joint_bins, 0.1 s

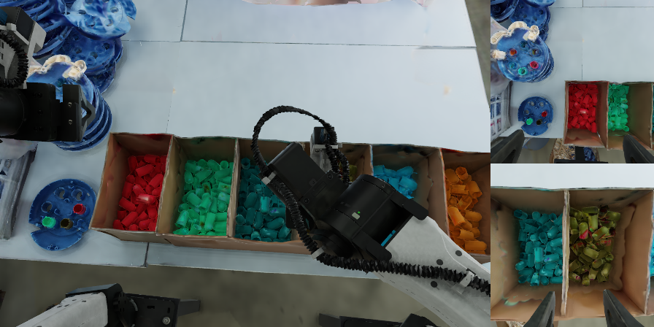R joints 50 78 67 -63 19 44, 221 -81 221, 40 -1 -91, 5 -100 3, 48. L joints 12 76 99 -84 7 10, 272 301 375, 49 -1 -87, 1 -100 1, 94. Camera 60 -3 784, 35 7 -93, 10 -99 -4

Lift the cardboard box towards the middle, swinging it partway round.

127 131 126 133 128 128 128 128 128 128 128 128 128 255
